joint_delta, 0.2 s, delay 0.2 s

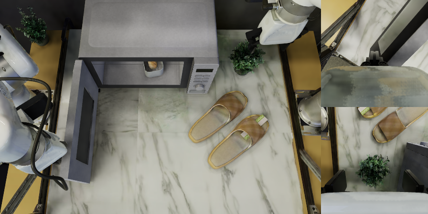R joints -22 -40 -40 1 79 62, 111 -267 276, 0 0 -100, -9 100 0, 88. L joints -48 -38 -37 1 74 -176, -218 336 246, 0 -1 -100, 60 -80 0, 0. Camera -321 50 972, 33 0 -94, 0 -100 0

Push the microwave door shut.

R500500500500500500501 L646674368496459522500
